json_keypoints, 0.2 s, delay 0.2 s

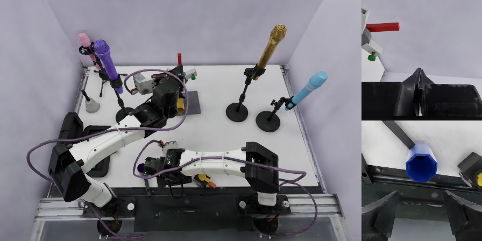R 82 45 82, 28 3 -96, 17 -99 1, 75. L 387 22 388, 100 2 -8, 8 1 100, 0. Camera -157 12 948, 51 1 -86, -1 -100 -1
{"right": {"points": [48.7, 40.5, 196.7, 74.4, 91.4, 80.9, 90.5, -2.0, 82.3]}, "left": {"points": [267.4, 19.5, 398.2, 387.8, 21.8, 398.4, 386.2, 21.7, 378.4]}}

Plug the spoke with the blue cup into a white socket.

{"right": {"points": [64.0, 42.6, 207.4, 98.5, 94.3, 94.2, 110.5, -0.2, 94.8]}}
